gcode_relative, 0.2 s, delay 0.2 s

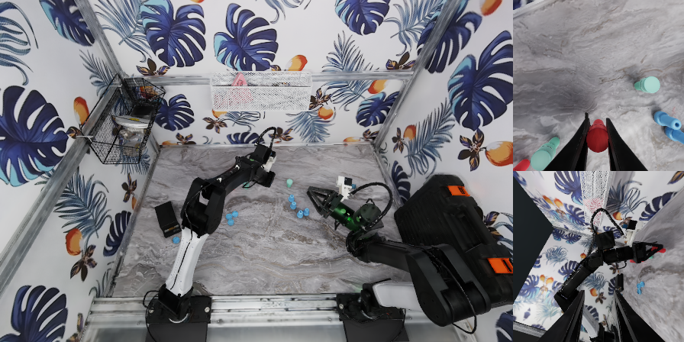R 300 -132 236, 63 76 13, 27 -6 -96, 40. L 488 5 60, 40 -30 -86, -51 -86 6, 25. Camera -130 45 881, 63 0 -77, -1 -100 -2

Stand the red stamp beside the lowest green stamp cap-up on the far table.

T1 G91 G1 X0.0 Y-0.1 Z0.5 A0.0 B0.0 C0.0 S39.7
T2 G91 G1 X-0.7 Y-0.2 Z-1.2 A-0.1 B-0.2 C-0.1 S18.8
